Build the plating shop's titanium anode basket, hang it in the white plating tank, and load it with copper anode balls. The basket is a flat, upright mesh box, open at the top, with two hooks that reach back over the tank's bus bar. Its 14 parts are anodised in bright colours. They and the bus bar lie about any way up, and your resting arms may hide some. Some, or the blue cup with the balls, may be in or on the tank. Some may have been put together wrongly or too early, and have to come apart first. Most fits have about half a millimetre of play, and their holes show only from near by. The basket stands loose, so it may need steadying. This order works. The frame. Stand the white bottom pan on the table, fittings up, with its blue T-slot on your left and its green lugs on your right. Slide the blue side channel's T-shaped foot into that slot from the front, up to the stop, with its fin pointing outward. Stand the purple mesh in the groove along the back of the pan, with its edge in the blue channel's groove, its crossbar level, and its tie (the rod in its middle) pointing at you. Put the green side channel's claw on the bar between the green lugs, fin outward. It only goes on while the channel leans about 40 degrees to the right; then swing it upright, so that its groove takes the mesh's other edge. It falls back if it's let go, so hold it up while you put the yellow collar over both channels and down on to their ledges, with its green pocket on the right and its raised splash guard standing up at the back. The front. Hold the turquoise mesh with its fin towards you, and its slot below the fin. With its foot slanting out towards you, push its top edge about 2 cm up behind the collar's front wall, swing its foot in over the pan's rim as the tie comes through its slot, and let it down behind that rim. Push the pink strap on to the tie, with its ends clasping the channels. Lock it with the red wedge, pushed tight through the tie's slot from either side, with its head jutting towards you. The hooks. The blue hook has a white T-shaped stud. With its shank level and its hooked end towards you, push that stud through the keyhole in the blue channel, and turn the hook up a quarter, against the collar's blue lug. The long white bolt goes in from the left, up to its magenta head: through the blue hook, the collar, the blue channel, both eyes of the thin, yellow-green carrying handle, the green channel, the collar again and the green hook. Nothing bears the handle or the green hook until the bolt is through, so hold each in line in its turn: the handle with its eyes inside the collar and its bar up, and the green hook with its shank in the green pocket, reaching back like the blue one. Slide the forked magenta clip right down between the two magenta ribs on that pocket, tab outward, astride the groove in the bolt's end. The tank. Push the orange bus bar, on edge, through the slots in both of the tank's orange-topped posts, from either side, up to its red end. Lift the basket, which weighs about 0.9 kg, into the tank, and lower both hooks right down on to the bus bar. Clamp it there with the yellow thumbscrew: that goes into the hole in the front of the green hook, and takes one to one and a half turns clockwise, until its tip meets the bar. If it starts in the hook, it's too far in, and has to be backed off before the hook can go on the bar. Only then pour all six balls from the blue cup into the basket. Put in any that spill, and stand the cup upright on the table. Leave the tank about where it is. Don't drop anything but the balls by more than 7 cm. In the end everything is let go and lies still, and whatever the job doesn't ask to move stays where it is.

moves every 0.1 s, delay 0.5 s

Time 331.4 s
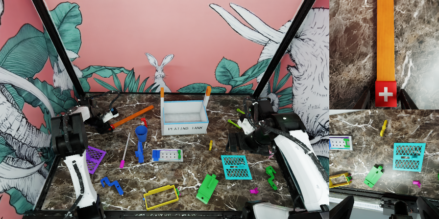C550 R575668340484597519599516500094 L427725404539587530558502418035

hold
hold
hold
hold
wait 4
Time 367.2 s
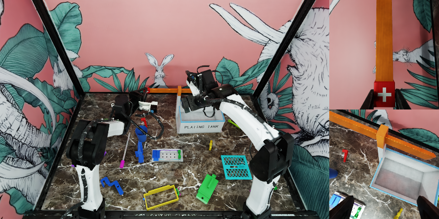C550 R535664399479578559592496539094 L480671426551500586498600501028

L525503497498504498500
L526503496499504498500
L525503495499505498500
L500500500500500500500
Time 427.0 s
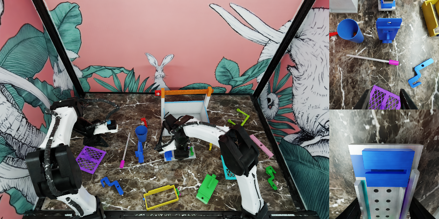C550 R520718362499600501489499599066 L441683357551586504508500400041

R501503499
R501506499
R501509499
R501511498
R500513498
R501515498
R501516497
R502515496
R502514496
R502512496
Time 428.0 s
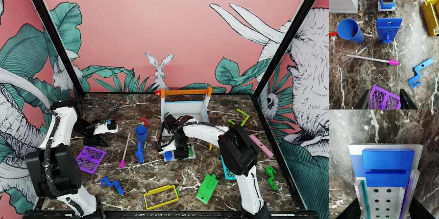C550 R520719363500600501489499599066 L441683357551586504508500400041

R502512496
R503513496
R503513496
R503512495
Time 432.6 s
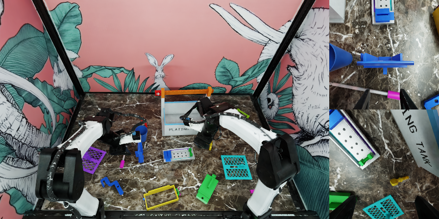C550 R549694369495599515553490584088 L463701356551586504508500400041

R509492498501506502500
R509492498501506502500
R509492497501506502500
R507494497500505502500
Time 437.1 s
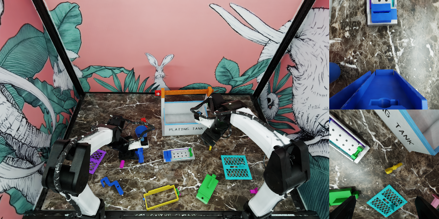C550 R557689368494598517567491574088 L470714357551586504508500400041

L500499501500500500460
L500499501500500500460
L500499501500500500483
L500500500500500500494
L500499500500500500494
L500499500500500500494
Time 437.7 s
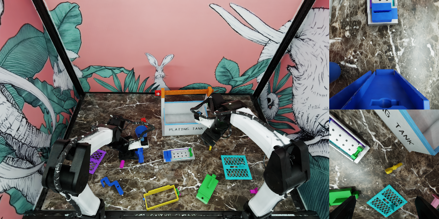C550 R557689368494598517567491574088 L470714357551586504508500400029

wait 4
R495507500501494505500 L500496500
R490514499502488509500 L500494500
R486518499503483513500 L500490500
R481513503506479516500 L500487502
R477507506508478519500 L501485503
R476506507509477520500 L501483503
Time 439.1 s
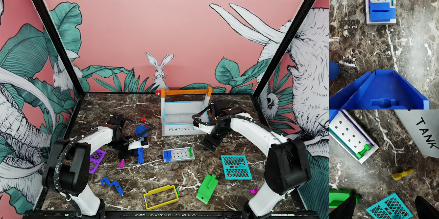C550 R555698366483598512557500582088 L470713356550586503508498400007

R480509503506481515500 L531472492
R481510502505483514500 L533475491502497498494
R482509501504483514500 L534479493502495498494
R483510500504483514500 L538481493502494499494
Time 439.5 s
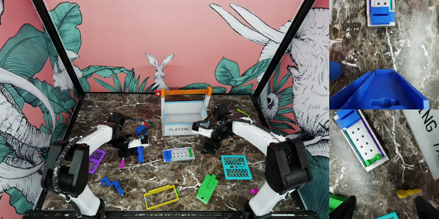C550 R551703366464593511540505592088 L471710356550587502508498400007

R484510499503484513500 L538481496503494498494
R485508498503486512500 L534480500504494497494
R486506498503488511500 L529480504505493496494
R488504498502490510500 L525481506506494496494
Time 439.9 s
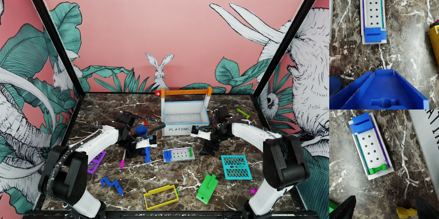C550 R547707366451587507523505597088 L481704352550587501506498400007

R490504498501491509500 L522482507506495496494
R491503498501492508500 L518482508506496496494
R491503498501492508500 L513484510506497496494
R490503498501492509500 L509485511506497496494
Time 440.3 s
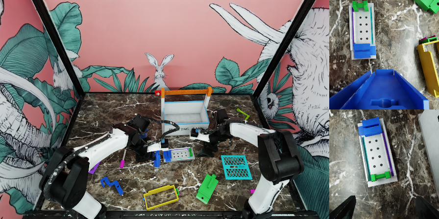C550 R544711366443582502510504599088 L492702346548588499507495400007

R490505498501491509500 L507487511506498496494
R490505498501491509500 L507487510506499496494
R490505499501491510500 L507487510507499496494
R490501500501492509500 L507487510507500496494
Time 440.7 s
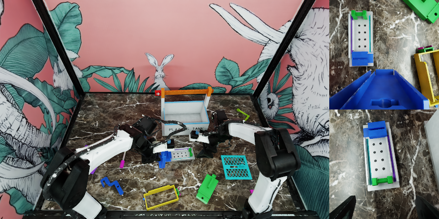C550 R543713366438578499502503600088 L497701345547588500510495401007

R492498501501495507500 L506488509506500496494
R493494502501497506500 L504490507505500497494
R493493503501498505500 L502493504503500498494
R494493503501498504500 L501497502
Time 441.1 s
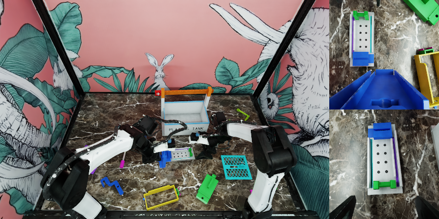C550 R541716365434575495495502600088 L498700345547588501512495401007

R494494503500499504500
R495495502500499503500
R497498500
R499500498
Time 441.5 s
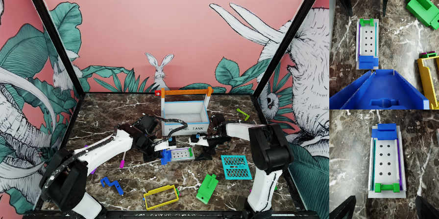C550 R540717365432573492490502600088 L499698347550587506512500401007

hold
hold
hold
hold
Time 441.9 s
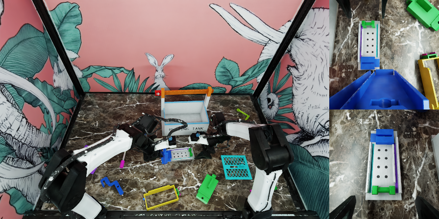C550 R539716366430571493489500599088 L499697348550586506512500401007

hold
hold
hold
R493506500
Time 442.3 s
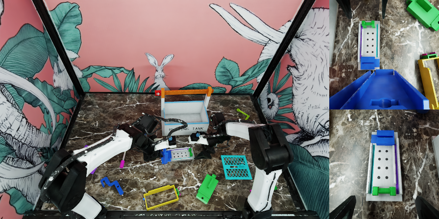C550 R539716366429570492489500599088 L499697348550586506512501401007

R488510500500500501500
R485513500
R487511499
R489510498
R491510498
R492511497
R492511496
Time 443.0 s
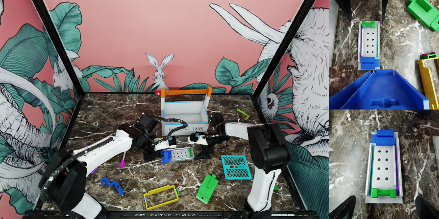C550 R538717366429570492489500599088 L499697348550586506512501401007

R492511496
R492510496
R494509497
R496507497
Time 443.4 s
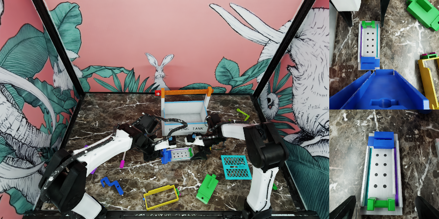C550 R535719366429570492488499599088 L499697348550586506512501401007

R498506497
R499505496
R499505496
R499505495
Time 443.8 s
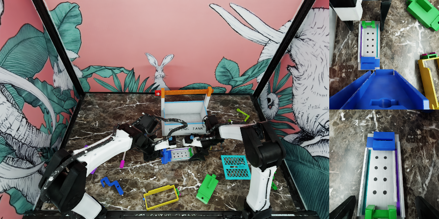C550 R532721366429570492488500599088 L499697348550586506512501401007

R499504496
R499502499
hold
hold
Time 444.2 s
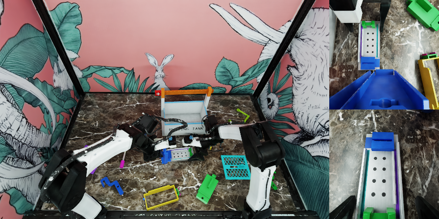C550 R532722366429570492489499599088 L499697348550586506512501401007

hold
hold
hold
R501501500
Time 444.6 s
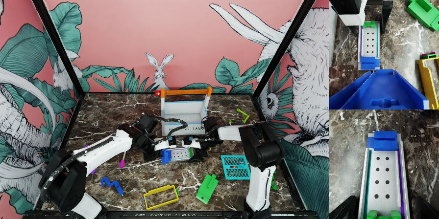C550 R532723365429570492489501599088 L499697348550586506512501401007

R501502501
R501502501501501500495
R501501501501501500495
R501500501501501500490
R502500500501500500490
R502500500501500499490
R502500500501500499490
R502500500501500499490
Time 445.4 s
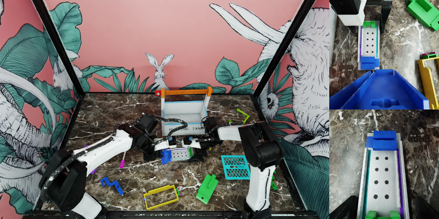C550 R531723365428569492490500599085 L499697348550586506512500401007

R502500501501500499490
R502500501501500499490
R502500501500500499495
R502500501500500499495
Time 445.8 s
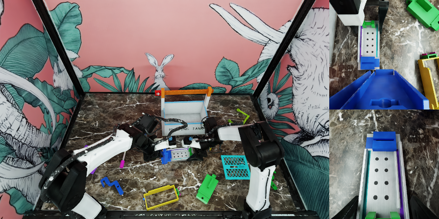C550 R531723365428569492490500599071 L499697348550586506512500401007

R502500501500500499495
R502500500500500499505
hold
hold
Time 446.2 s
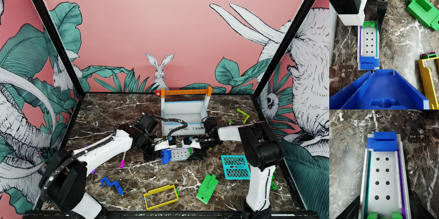C550 R531723365428569492490500599066 L499697348550586506512500401007

L508510502
L514518503
L518521504
L516520505
L512517505
L507514504
L504514501
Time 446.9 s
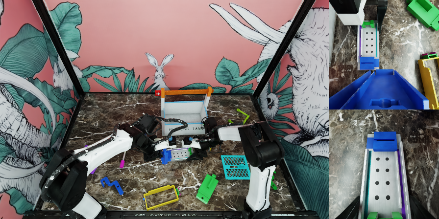C550 R531723365428569492490500599066 L500698348550587506512500401007

L502515499
L501513498
L501514498
L500514498
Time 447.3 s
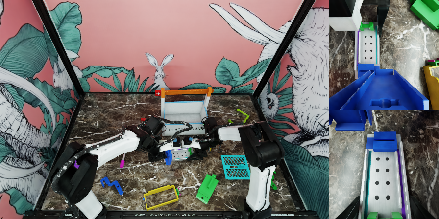C550 R531723365428569492490500599066 L504703349550586505511500401007

L500514497
L499515497
L499515498
L499514498
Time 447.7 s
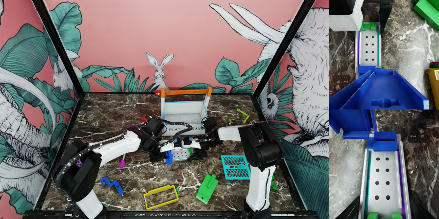C550 R531723365428569492490500599066 L505706350550586506511500401007

L499511498
L499509497
L499507497
L498507497
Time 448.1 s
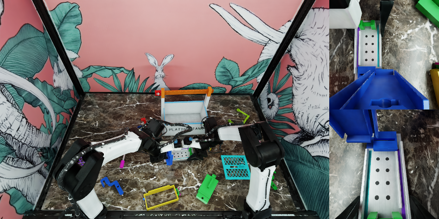C550 R531723365428569492489500599066 L505708351550586506512500401007

L498508496
L498507496
L498506497
L500503499
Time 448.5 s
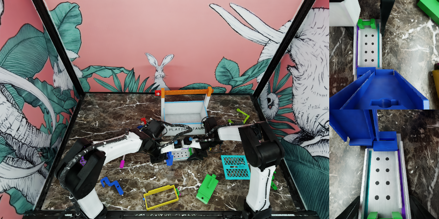C550 R531723365428569492489500599066 L506709351551586506512501401007

hold
hold
hold
hold
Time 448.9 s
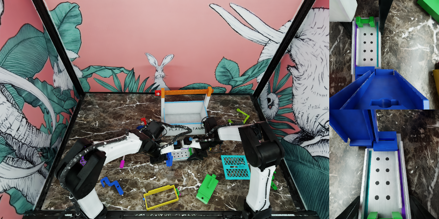C550 R531723365428569492489500599066 L505711350550586506512500401007

hold
hold
hold
L499502500499499499494
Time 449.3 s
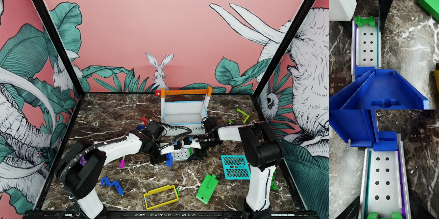C550 R531723365428569492489500599066 L505711350550586507512501401007

L498503501498499499494
L498502504
L499500506
L500500507
L499500508
L499500510
L498500510
L498500509
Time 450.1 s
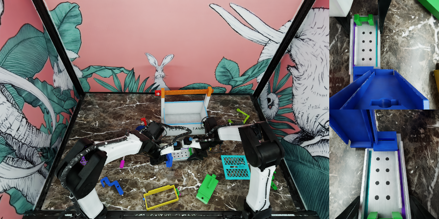C550 R531723365428569492489500599066 L505712350550586506512500401007

L497500507
L497500507
L497500507
L497500507
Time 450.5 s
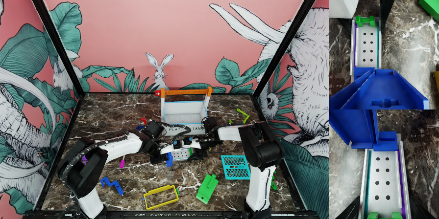C550 R531723365428569492489500599066 L506712351552586505512498401007

L497500506
L497500506
L498500505
L498500505
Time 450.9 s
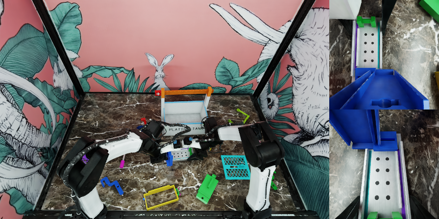C550 R531723365428569492489500599066 L506712351552585504512498401007

L498500505
L498499502503498501494
L498499499504498502494
L497499498504497502494
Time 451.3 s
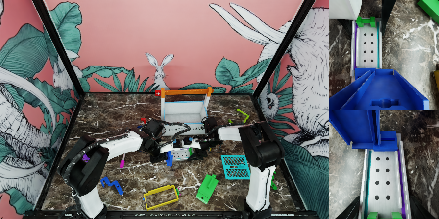C550 R531723365428569492489500599066 L506712351552585503511496401007

L497499498504497502494
L497499498504497501494
L497499498503498501494
L497499499503498501494
L497499499503498501494
L497499499503498501494
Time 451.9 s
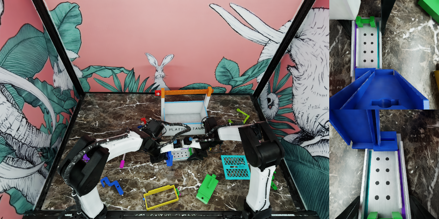C550 R531723365428569492489500599066 L506712351552586503511497401007

L497499499502498501494
L497498499
L498499499
L499499496
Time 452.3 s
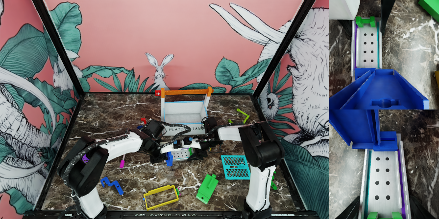C550 R531723365428569492489500599066 L506712351552585504511498401007

L499499496
L500498493497501500494
L500498490496502500494
L500497489496502500494
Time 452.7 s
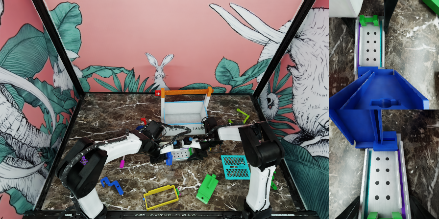C550 R531723365428569492489500599066 L505712352551586509513502401007

L500497490496502500494
L500498490495502500494
L500498490495502500494
L500497490495502500494
L500497490495502500494
L500498490496502500494
L501498492497501500494
R501500502 L501498494
R501500503 L501498496
R501500504 L501498497
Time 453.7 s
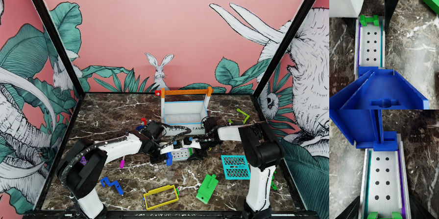C550 R531723365428569492489500599066 L505712352550586509513502401007

R501500504 L501498498
R501501504 L501499498
R501501505
R501501504
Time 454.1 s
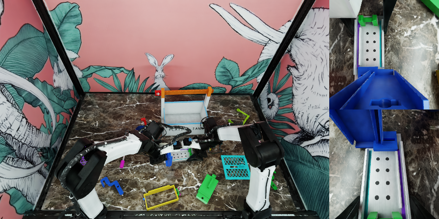C550 R531723364428569491488501599066 L505712351550586507513501401007

R501501504
R501501504
R501501504 L500499502
R501501504 L500499505500499500494
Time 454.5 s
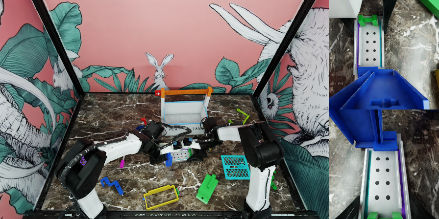C550 R531723364428569490488501599066 L505711350550586507513500401007

R501501504 L500499506
R501501504 L501499505
R501501504 L501500505
R501501503 L502501504
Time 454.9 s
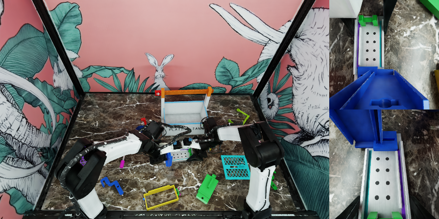C550 R531723364428569490488501599066 L505711350550586507513500401007

R501501503 L502501504
R502501502 L502501503
R502501502 L502501503
R502501502 L502501503
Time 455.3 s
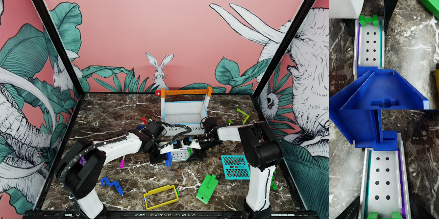C550 R531723364428569491488501599066 L505711351549587507514500401007

R502501502 L502501503
R502501502 L501501506501501500494
R501501502 L501500509502501500494
R502501502 L501500510
R502502501 L500502508
R502502500 L501502507
R502502499 L501502507
R502502499 L501502506
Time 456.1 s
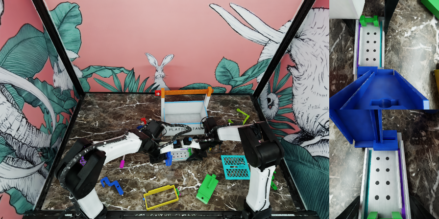C550 R530723364427568491489501599066 L504710351549587507514500401007

R503502499 L501502506
R503502499 L501502506
R502502499 L501502506
R502502498 L500502505
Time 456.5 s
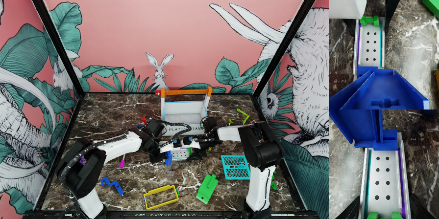C550 R530723365427568492489500599066 L504710352549587507514500401007

R501502497 L500501504
R501501497 L500501503
R501501497 L500500503
R501501497 L500501501502500501494
R501501497 L500501499
R500501497 L501501498501501502494
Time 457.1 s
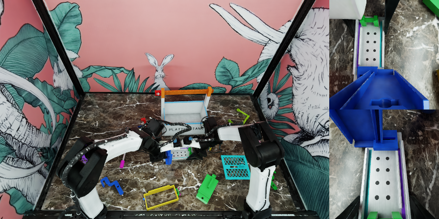C550 R531723365428569493490500599066 L505710353549587506513500401007

R500501497 L501501496
R501501497 L500501499
R500501497 L500501501
R500501497 L500501503
R500501497 L500501504
R500501496 L499501505
R500501496 L498501506
R499501496 L498500506
R499501496 L498500505
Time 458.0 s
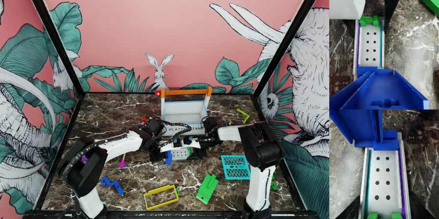C550 R531723365428569493490500600066 L505710353549587506512501401007

R499500496 L499500505
R499500496 L499500505
R499500496 L499500505
R499500496 L498500505
